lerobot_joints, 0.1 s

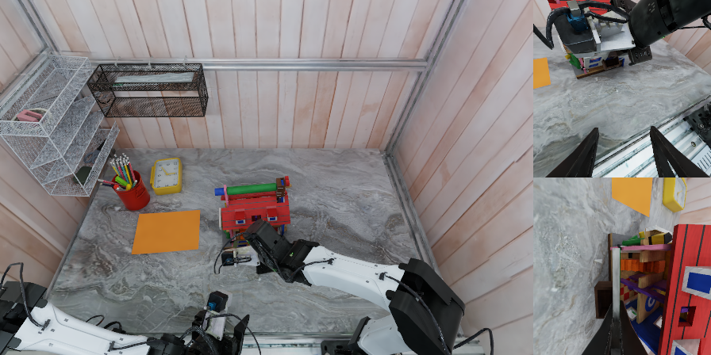R joints 54 82 48 -18 15 -54, 252 -41 115, 57 33 -76, 78 7 62, 6. L joints -103 77 42 -31 -56 -70, 67 15 136, 75 -43 -51, -42 -90 14, 66. Camera -124 -62 877, 64 -1 -77, -1 -100 0
{"right_j1.pos": 53.8, "right_j2.pos": 81.6, "right_j3.pos": 48.0, "right_j4.pos": -17.8, "right_j5.pos": 14.6, "right_j6.pos": -53.7, "right_grip.pos": 6, "left_j1.pos": -103.3, "left_j2.pos": 76.6, "left_j3.pos": 42.0, "left_j4.pos": -30.5, "left_j5.pos": -55.5, "left_j6.pos": -70.4, "left_grip.pos": 70}

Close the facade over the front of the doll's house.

{"right_j1.pos": 53.9, "right_j2.pos": 81.6, "right_j3.pos": 48.0, "right_j4.pos": -17.8, "right_j5.pos": 14.7, "right_j6.pos": -53.6, "right_grip.pos": 0, "left_j1.pos": -103.5, "left_j2.pos": 76.2, "left_j3.pos": 42.0, "left_j4.pos": -31.4, "left_j5.pos": -55.7, "left_j6.pos": -70.8, "left_grip.pos": 71}
